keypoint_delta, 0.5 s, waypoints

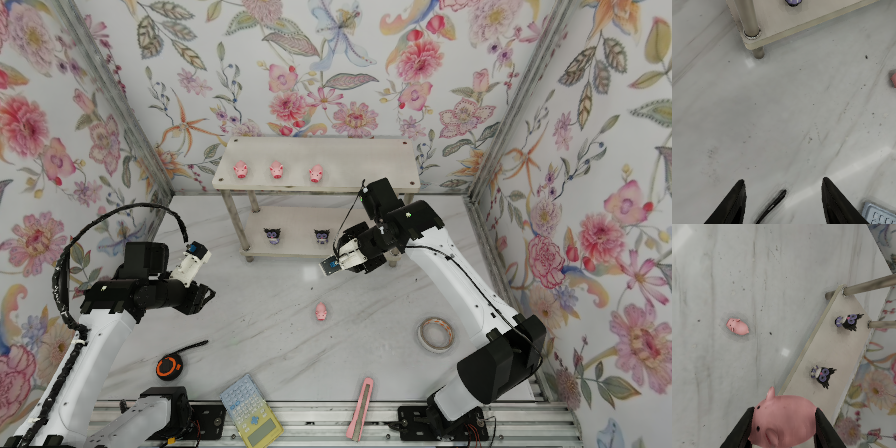R 18 622 417, -53 82 20, -47 -48 74, 40. L -323 699 375, 25 83 50, 90 -1 -43, 55. Camera 876, 0 77 64, 100 0 0

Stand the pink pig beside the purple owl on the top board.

R537419569406424514474444529 L500500500504500498496500502
